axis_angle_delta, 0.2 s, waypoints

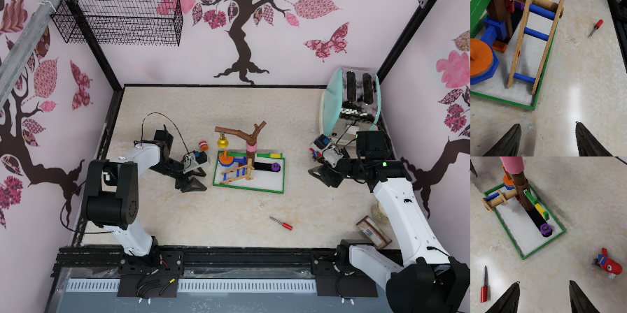R 258 -213 180, 43 52 -74, 76 -65 -1, 51. L 258 151 68, -8 -76 -64, -97 -9 23, 56. Camera -120 42 918, 49 0 -87, 0 -100 0

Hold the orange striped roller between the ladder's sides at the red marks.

right position: 0.0 0.0 0.0; rotation: -0.70 -0.14 0.70 0.1; gripper: 5.2
left position: 1.1 1.3 0.5; rotation: 0.57 0.58 0.58 15.2
